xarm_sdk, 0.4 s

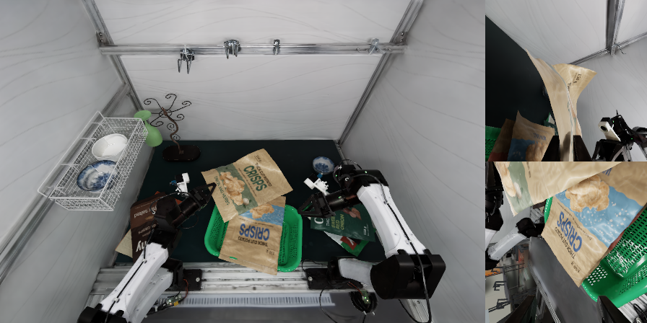R 163 -167 250, -7 82 -57, 21 -55 -81, 50. L 265 157 259, 73 -68 -1, -26 -29 92, 10. Camera -132 50 885, 64 -1 -77, -1 -100 0
right.set_servo_cartesian([163.1, -167.1, 250.4, -125.3, -7.5, 10.0])
right.set_gripper_position(485)
left.set_servo_cartesian([264.7, 156.8, 259.2, 90.3, -22.8, 47.0])
left.set_gripper_position(94)

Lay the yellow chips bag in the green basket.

right.set_servo_cartesian([163.2, -167.2, 250.6, -125.3, -7.5, 9.9])
right.set_gripper_position(498)
left.set_servo_cartesian([175.1, 129.8, 217.8, 96.7, -21.6, 32.0])
left.set_gripper_position(47)
